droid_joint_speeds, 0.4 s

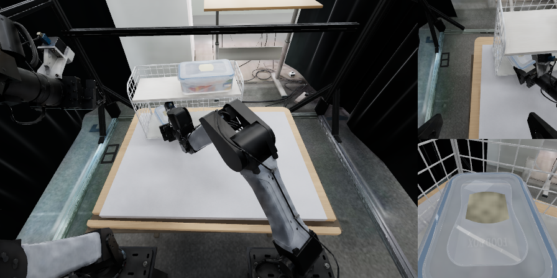R joints 39 135 81 28 8 4, 493 138 45, 78 45 -44, 50 -87 -1, 82. L joints 19 71 83 -59 13 14, 321 300 309, 69 0 -72, 0 -100 0, 94. Camera -55 -34 585, 65 2 -76, 1 -100 -2

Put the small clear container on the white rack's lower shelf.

[0.00, 0.00, 0.01, -0.01, 0.01, 0.01, 0.56, 0.00, 0.00, 0.00, 0.00, 0.00, 0.00, 0.00]
